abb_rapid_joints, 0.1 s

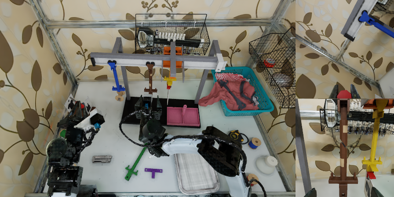R joints 61 119 72 68 65 -20, 374 53 272, 99 -9 14, -9 -100 0, 68. L joints 0 25 30 6 -1 61, 260 302 380, 98 0 20, 18 -48 -86, 14. Camera -115 49 881, 62 2 -78, 0 -100 -2
T_ROB_R: MoveAbsJ [60.9,119.2,71.7,68.3,65.0,-20.0], vmax, fine, tool0;
T_ROB_R: g_MoveTo 67.8;
T_ROB_L: MoveAbsJ [0.1,25.0,30.3,5.8,-0.7,60.6], vmax, fine, tool0;
T_ROB_L: g_MoveTo 14.0;

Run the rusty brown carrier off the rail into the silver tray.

T_ROB_L: MoveAbsJ [0.3,24.4,30.2,5.6,-0.2,60.2], vmax, fine, tool0;
T_ROB_L: g_MoveTo 0.0;
